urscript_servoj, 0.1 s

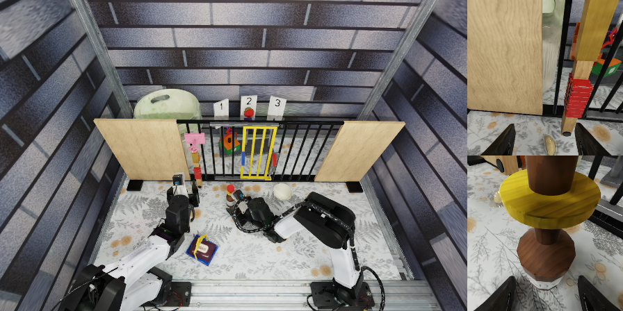R joints 50 119 44 48 5 1, 325 58 14, 64 62 -45, 71 -71 2, 67. L joints -24 60 17 30 -28 -8, 332 243 165, 98 8 -20, 8 -100 2, 61. Camera -128 70 886, 64 -1 -77, 0 -100 1
servoj([0.8738, 2.0691, 0.7668, 0.8434, 0.0906, 0.0148]) # right
rq_move(75) # right
servoj([-0.4142, 1.0531, 0.2979, 0.5294, -0.4846, -0.1338]) # left
rq_move(91) # left

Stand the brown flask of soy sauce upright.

servoj([0.8803, 1.8787, 0.6336, 0.8328, 0.1086, 0.0320]) # right
rq_move(73) # right
servoj([-0.5864, 1.0355, 0.3291, 0.5027, -0.5825, -0.1038]) # left
rq_move(94) # left
